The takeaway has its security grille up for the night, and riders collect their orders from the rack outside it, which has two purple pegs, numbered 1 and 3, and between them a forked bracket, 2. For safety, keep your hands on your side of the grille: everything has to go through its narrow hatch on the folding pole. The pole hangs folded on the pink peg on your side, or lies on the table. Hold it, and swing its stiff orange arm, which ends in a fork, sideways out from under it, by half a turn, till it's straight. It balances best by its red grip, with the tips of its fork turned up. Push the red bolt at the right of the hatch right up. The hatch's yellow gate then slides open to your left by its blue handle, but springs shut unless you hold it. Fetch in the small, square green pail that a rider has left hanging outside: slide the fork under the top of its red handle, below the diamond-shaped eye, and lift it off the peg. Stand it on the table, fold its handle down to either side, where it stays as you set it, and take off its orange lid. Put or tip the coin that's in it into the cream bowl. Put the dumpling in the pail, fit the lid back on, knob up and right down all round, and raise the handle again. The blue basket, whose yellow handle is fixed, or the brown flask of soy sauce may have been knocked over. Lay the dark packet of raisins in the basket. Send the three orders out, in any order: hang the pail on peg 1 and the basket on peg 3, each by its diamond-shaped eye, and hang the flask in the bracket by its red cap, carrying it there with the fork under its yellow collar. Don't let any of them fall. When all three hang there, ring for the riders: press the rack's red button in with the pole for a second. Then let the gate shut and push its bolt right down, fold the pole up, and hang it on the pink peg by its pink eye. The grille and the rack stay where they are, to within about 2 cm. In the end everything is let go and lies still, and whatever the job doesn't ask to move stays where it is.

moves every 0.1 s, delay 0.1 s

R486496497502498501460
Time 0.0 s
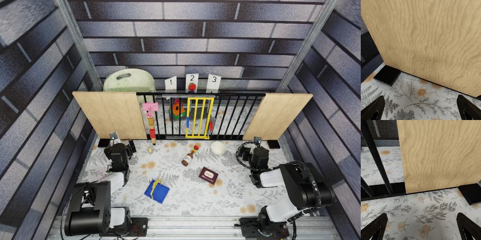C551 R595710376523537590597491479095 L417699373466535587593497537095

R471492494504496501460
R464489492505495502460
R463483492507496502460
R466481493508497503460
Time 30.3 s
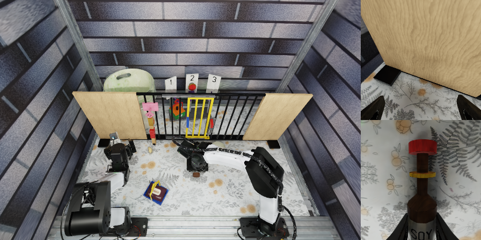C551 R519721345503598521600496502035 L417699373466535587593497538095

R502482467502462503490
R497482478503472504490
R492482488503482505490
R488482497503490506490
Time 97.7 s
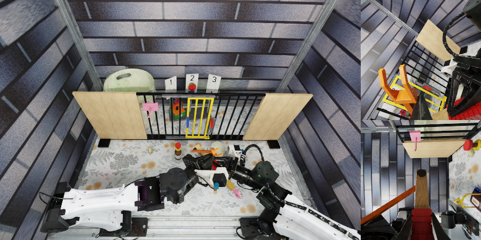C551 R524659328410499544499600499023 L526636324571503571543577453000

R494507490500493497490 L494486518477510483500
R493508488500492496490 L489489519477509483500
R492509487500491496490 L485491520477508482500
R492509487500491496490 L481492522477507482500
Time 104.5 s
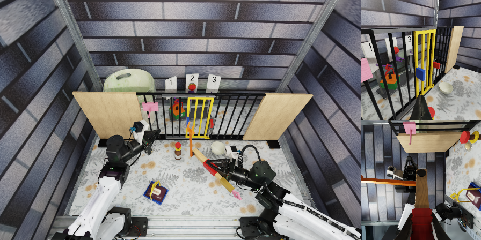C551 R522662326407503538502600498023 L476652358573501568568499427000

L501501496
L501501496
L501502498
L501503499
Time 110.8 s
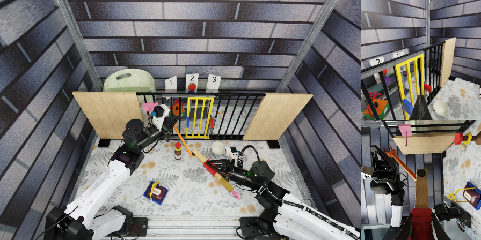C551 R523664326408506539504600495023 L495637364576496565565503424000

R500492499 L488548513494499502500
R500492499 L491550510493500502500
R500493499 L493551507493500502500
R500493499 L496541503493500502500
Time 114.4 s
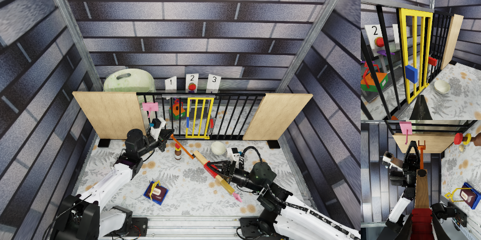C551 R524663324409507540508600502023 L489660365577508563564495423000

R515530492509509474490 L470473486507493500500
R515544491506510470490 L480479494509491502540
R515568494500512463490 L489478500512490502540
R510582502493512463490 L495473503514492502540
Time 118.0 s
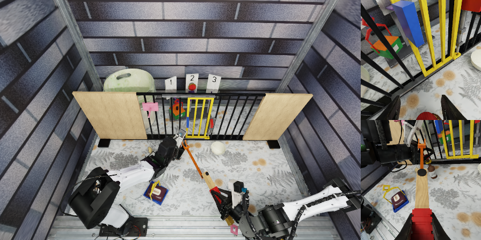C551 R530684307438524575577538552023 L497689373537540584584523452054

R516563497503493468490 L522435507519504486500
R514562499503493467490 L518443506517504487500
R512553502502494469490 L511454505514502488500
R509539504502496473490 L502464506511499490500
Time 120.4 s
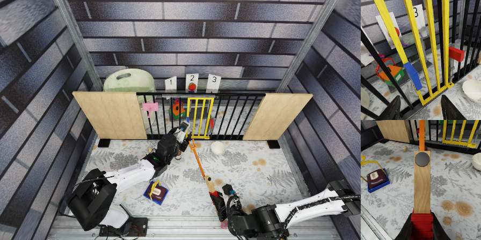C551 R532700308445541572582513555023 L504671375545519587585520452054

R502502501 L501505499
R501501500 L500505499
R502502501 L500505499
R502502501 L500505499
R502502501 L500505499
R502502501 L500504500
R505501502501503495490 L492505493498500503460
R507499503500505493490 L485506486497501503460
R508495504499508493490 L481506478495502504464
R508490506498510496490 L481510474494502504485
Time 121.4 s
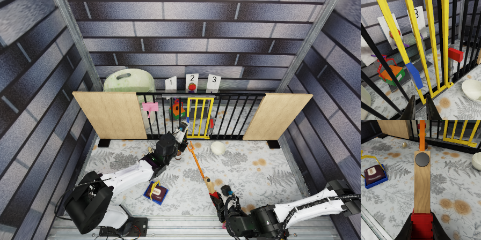C551 R533702307447546571582506557023 L502669373545518587585520452010

R507481510499514502490 L488516471491504505500
R503473511499517508490 L497521469488506506500
R499466512499519512490 L507521465487509506500
R495462512499519515490 L514518461486511506500
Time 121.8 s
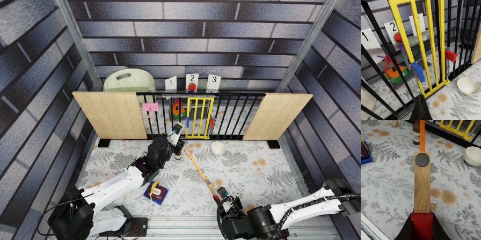C551 R537705307461557572583487555023 L499664364549520585583518448000

R495462512500519516490 L519513460487513504500
R496463513501520516490 L521506461488513503500
R496466512502517517490 L524504464488515501500
R495470512503515519490 L527505466488516501500
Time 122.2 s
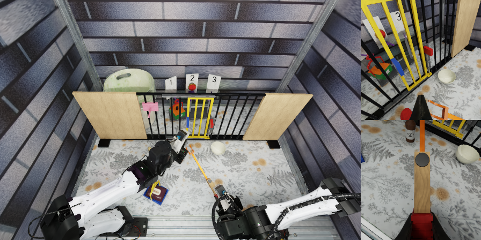C551 R538702307470560574586483549023 L506662352560526576575514436000

R494472512503513520490 L529512472488517501500
R492472512503512520490 L530516475487518502500
R490471511504511521490 L530524484487516503500
R489471511504511521490 L529529490487515504500
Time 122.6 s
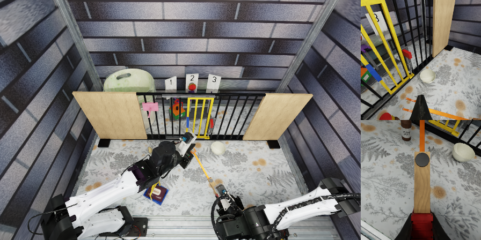C551 R539702308472560574587483547023 L514661346571531563564507424000

R490473510504510520490 L527530495489512504500
R492476510505509517490 L523527497491510503500
R495483508505507512490 L516519498494507502500
R498489506504505507490 L513514500496505501500
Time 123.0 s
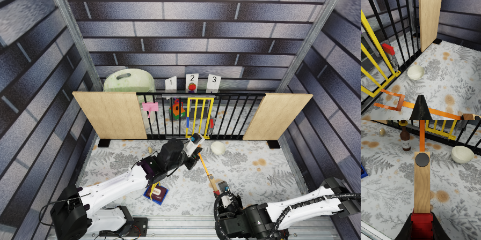C551 R536697309468556577591496540023 L521669345576539553557502418000

R499494504503503503490 L512510501497503500500
R500497503 L513509503
L510509502
L509510503
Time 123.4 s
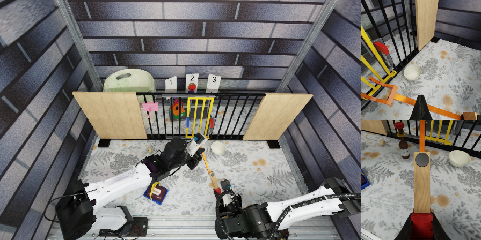C551 R536695310469553579593499538023 L523670346576539551556500417000

L509509503
L510510503
L510510503
L508509501
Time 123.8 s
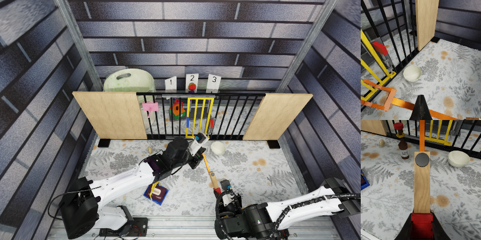C551 R536695310469552579593498537023 L525671347576539551556500417000

L506507500
L505506499
L505506499
L505507499
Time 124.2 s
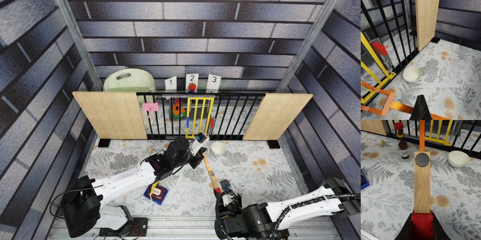C551 R536695310469552579593498538023 L526671348576539551556500417000

L504507499
L504507499
L502505499
L501502499
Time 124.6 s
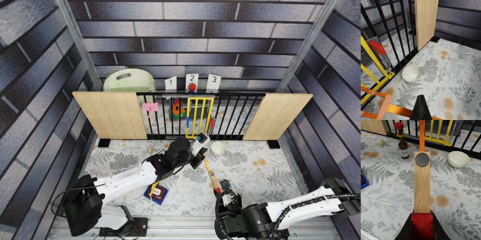C551 R536695310469552579593497538023 L527673348577540550555500417000

hold
hold
R503495499500500499506
R507489499501500497500
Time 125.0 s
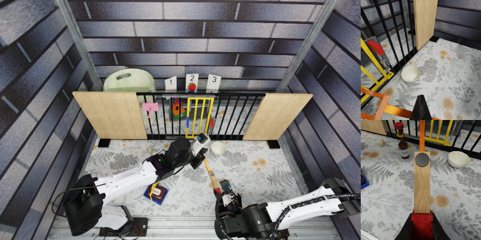C551 R536695310469552579593497538023 L527673347577540550555499416000

R507483499
R508481499501501499500
R507482498
R506481497 L498504500
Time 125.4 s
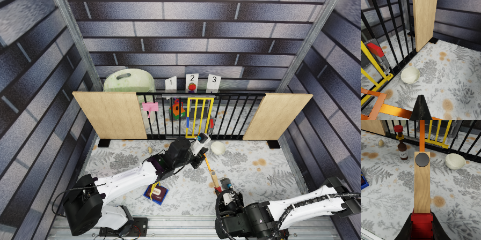C551 R537691310471554579593495537023 L527672347578538550554499416000

R505480497502500502500 L497507500499499503500
R504478497503500503500 L496508500499499503500
R502476498504500503500 L496508501498499503500
R502474499505500504500 L496508501499499503500
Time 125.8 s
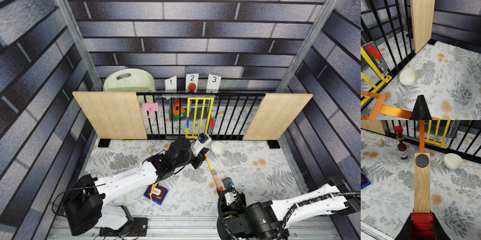C551 R538688309472556578593494538023 L528671347579537549553499415000

R501473500505500504500 L497508500499499503500
R501473500506500504500 L497507500
R500472501506500504500 L497506500
R500472502506500504500 L498505500
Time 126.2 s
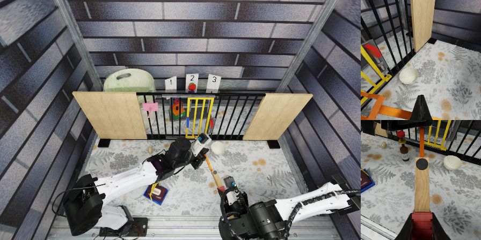C551 R538683307471556577592496538023 L528672347578539549553499415000

R500472503507501503500 L498504500
R500473503507501503500 L499502500
R500474504507501503500 L500502499
R501474505507500503500
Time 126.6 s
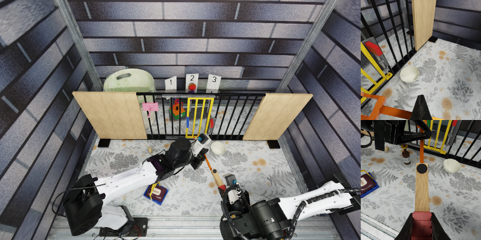C551 R537677307470556577592497538023 L527673347577540549554499416000

R500473505507500503500
R501473505507500503500
R501478505507500503500
R501484505507500502500
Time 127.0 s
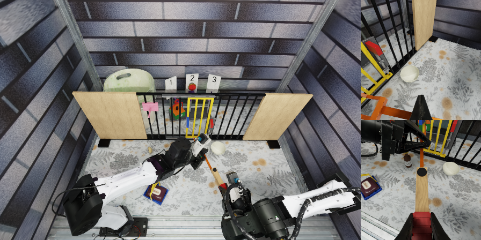C551 R537672307469555577592498538023 L527673347577540549554499416000

R501488505507500501500
R501488505507501502500
R501488505507501502500
R501488505507501502500
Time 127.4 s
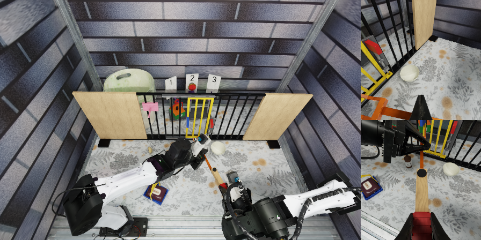C551 R537672307469555577592498538023 L527673347577540549554499416000

R501489505507501502500
R501490505506501502500
R501492504505501502500
R501494504504501502500
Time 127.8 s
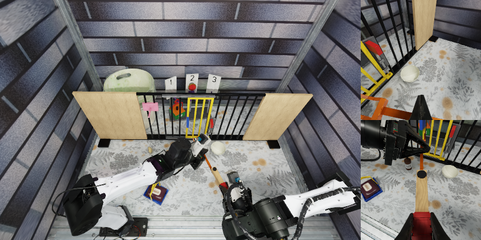C551 R537670308469553579592497539023 L527673347577540550554500416000

R501496503503501501500
R501498502
R501498502
hold
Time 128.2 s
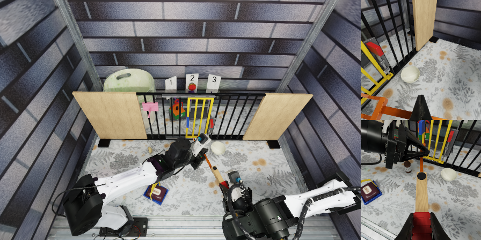C551 R537669308468550581592497538023 L527673347577539550555500416000

hold
hold
hold
R501501500499500500490 L498502499498500501500
L497502498
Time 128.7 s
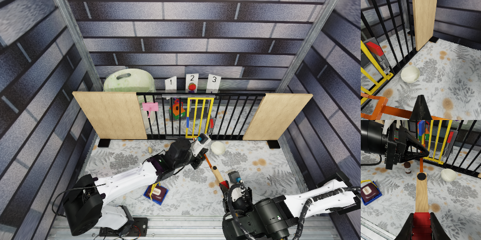C551 R537669308468550581592497538023 L527673347577539550555500416000

L497498497498500502500
L496494495497500502500
R494514500500502504490 L496486495498500501500
R487527501500504507490 L496477496500500500500
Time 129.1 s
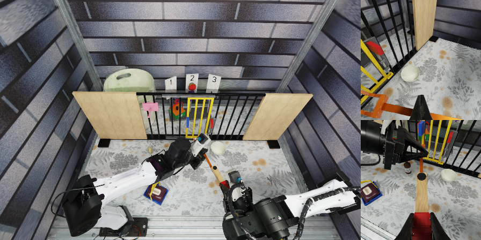C551 R537669308468549581593498538023 L527672347577541550554500416000

R484541502500505506490 L498478498
R483550502499505504490 L500478500502500497500
R481555501496504503490 L502475502504500495500
R480558500494502502490 L504470503505500493500
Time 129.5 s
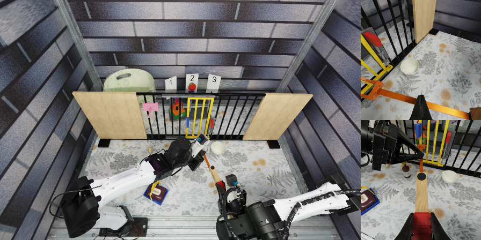C551 R534676311471542586595500532023 L525675345574548548555499416000

R479558502493501502490 L505468504506500492500
R479557503493499502490 L505467504506500491500
R481558506493499501490 L498467516511495491540
R483558508494498500490 L490472527514490492540
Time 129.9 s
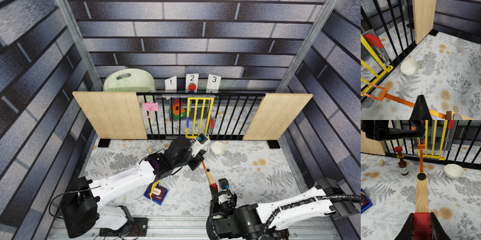C551 R531690314474540588596502527023 L525672345575545548555499416007

R485544503493497500490 L490482525512490494540
R489544502493496498490 L484494529511487497516
R492546503492496496490 L480503529510486499508
R496549503492497494490 L474509533510484500500
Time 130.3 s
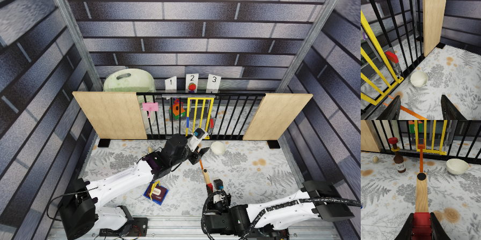C551 R529700318477538590597502524023 L523665351573534558561504421054

R497547499492496494490 L472509535511483500500
R493537494491494498490 L473509535511483500500
R493533493491494499490 L474509534511484501500
R496532493490495498490 L476513532509485502500
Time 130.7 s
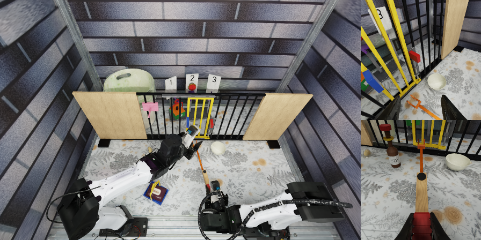C551 R530708320480538590597498523023 L515666360564528572572511431054

R497532493490495497490 L478516529507486502500
R499531493490495497490 L481518524505488502500
R500528493490495497490 L486515517503492502500
R500526494490495497490 L488514514503493502500
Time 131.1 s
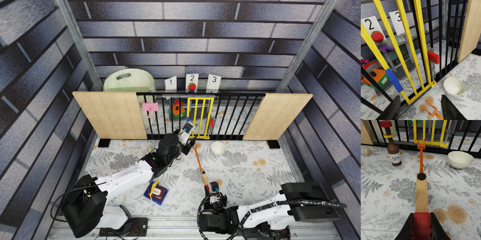C551 R529710320479537590597498523023 L510667368555523580579516441054

R499524494490495497490 L489514513502493502500
R500525493490495496490 L489517513502493503500
R500525493490494495490 L488519512501493503500
R501525493490494495490 L488519511501494503500
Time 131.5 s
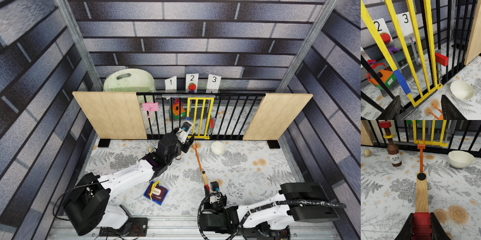C551 R529710320479537590597500523023 L508667371552520583582518445054

R500523493490495496490 L488518511500494503500
R497518493491495497490 L489518511500494503500
R495513493493496499490 L491518509500495503500
R496509494494497500490 L493517507500496503500
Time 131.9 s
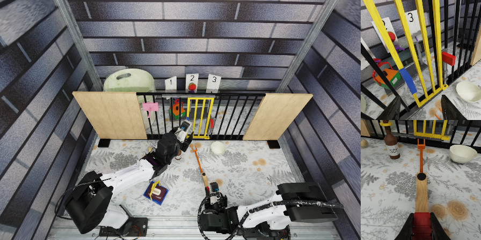C551 R530714319479542588597497525023 L506668373549519585583519448054

R497506496496498500490 L494517505499497502500
R499504497 L494516504499497502500
R500502499 L494517504498497502500
L494517504498497503500
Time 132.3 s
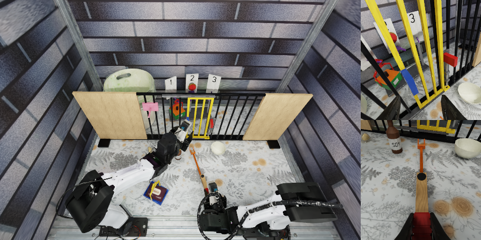C551 R529716318477545586596497527023 L506668373548517586584519449054

L495515503498498503500
L497508501
L498502500
L500499500
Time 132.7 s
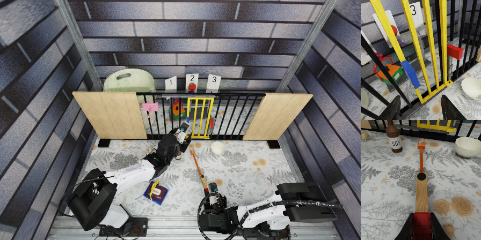C551 R529717318477546586596497527023 L504672374546520587584521451054

hold
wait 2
R500500500
R500502500
hold
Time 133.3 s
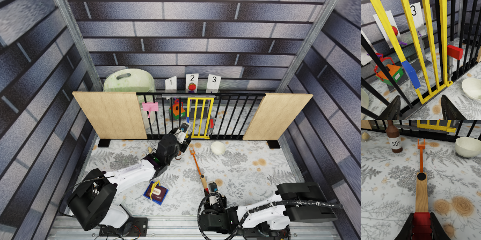C551 R529717318477546586596498527023 L504672374546520587584521451054

hold
hold
hold
hold
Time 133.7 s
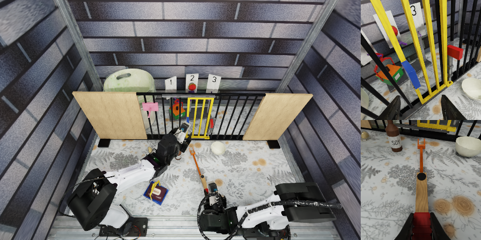C551 R529717318477546586596497527023 L504672374546520587584521451054

hold
R501499501500500500514
R501499501500500500511
R500499500500500500508
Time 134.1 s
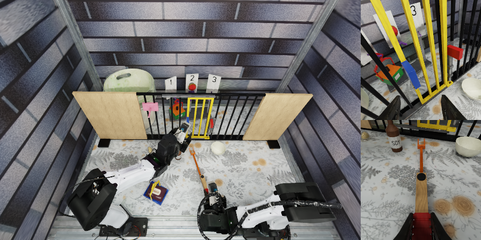C551 R529717318477545586596498527029 L504672374546520587584521451054

hold
hold
hold
hold
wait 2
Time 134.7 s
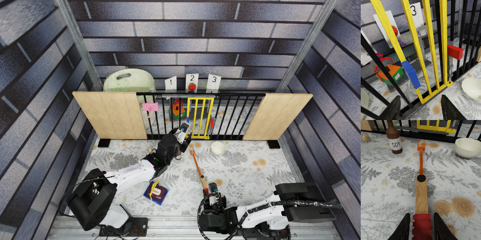C551 R529717319477545586596498527033 L504672374546520587584521451054

hold
hold
hold
hold
